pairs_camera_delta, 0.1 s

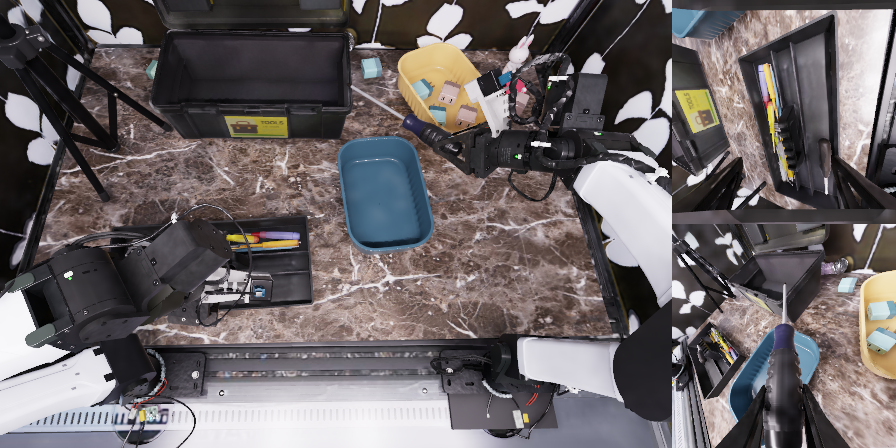R 186 -134 620, -73 -21 65, 67 -43 61, 35. L -189 71 574, 10 -5 99, -12 99 6, 93. Camera 700, 3 -38 -93

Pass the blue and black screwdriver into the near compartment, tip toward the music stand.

R: position x=-28 y=+15 z=-35 rotation rx=-4.7 ry=-7.6 rz=+0.4 grip=-35 | L: position x=+30 y=-31 z=-14 rotation rx=+10.8 ry=+3.6 rz=-1.9 grip=+1
